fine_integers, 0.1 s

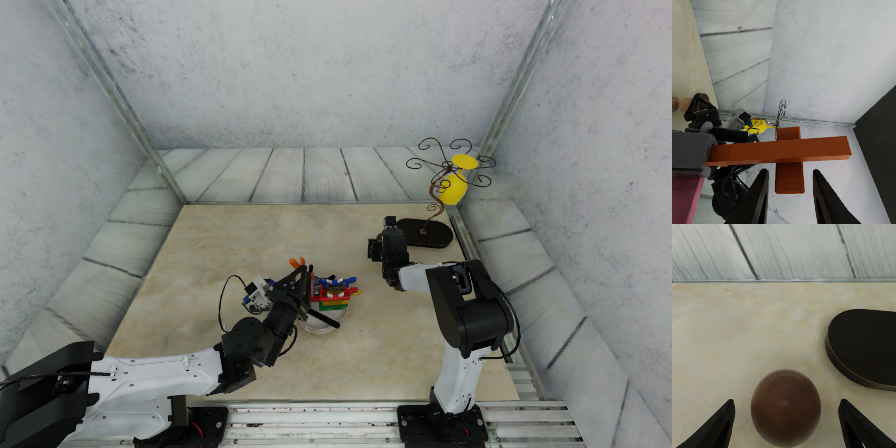R 491 -223 76, 86 0 -51, -1 -100 -1, 76. L 257 15 265, 92 -38 11, -1 24 97, 28. Camera -55 -55 792, 66 -1 -75, -1 -100 0
49133,-22331,7589,-27268,168,-15584,7600,25708,1451,26457,11603,9707,7733,2812

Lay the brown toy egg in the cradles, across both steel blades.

49657,-22341,8037,-27045,130,-15843,7604,25707,1451,26461,11601,9707,7731,2790
